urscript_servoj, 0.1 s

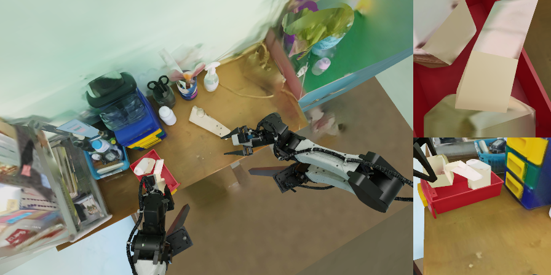R joints 22 71 17 32 -48 -16, 233 -82 132, 30 92 -25, 95 -31 -1, 54. L joints -32 50 26 -32 -9 -13, 213 210 77, 56 -16 -81, -27 -96 0, 55. Camera 189 23 928, 13 -7 -99, -48 -88 0
servoj([0.3830, 1.2447, 0.3048, 0.5592, -0.8360, -0.2807]) # right
rq_move(109) # right
servoj([-0.5597, 0.8686, 0.4591, -0.5618, -0.1618, -0.2288]) # left
rq_move(105) # left

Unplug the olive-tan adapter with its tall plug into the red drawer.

servoj([0.3798, 1.2439, 0.3008, 0.5539, -0.8401, -0.2833]) # right
rq_move(108) # right
servoj([-0.5745, 0.8250, 0.4733, -0.5316, -0.2533, -0.2882]) # left
rq_move(216) # left
